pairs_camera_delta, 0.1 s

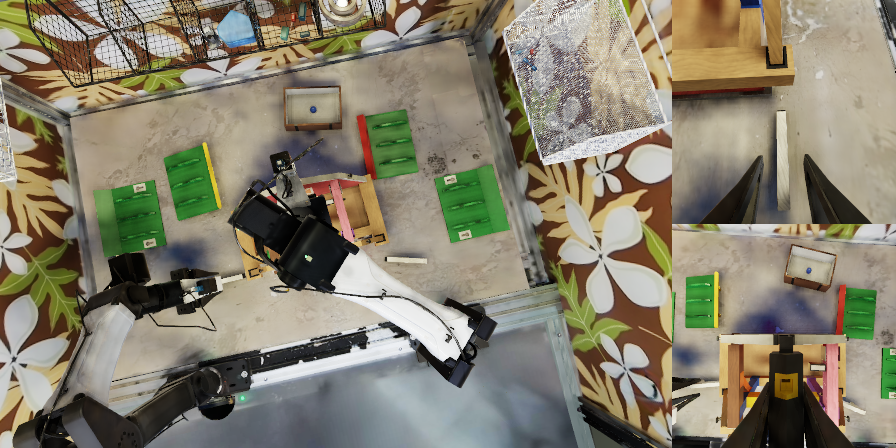R -70 -34 628, -10 -35 93, 97 -26 1, 28. L -298 147 814, 63 -8 78, 22 97 -7, 42. Camera 867, 0 -8 -100

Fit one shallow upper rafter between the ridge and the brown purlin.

R: position x=-4 y=-1 z=+1 rotation rx=+0.3 ry=-0.6 rz=+0.0 grip=-28 | L: position x=+6 y=-2 z=+13 rotation rx=-0.1 ry=-0.1 rz=-1.5 grip=-1
